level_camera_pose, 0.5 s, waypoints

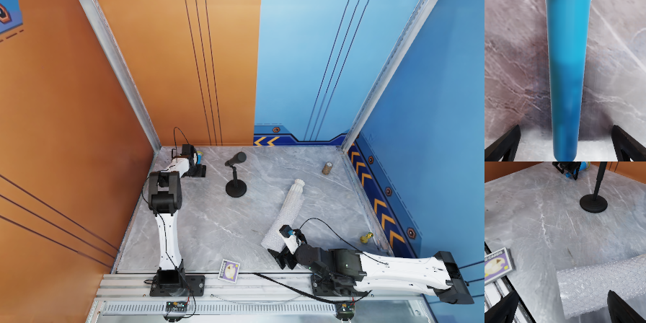R 134 758 252, -59 55 59, 71 -1 71, 92. L -263 893 668, 0 91 41, 100 0 1, 92. Camera 909, 0 76 65, 100 0 0
R533690313441555559571499571092 L434723417500591541600500501092

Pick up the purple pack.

R533690313441555559570499571092 L443697387499594534600501498092
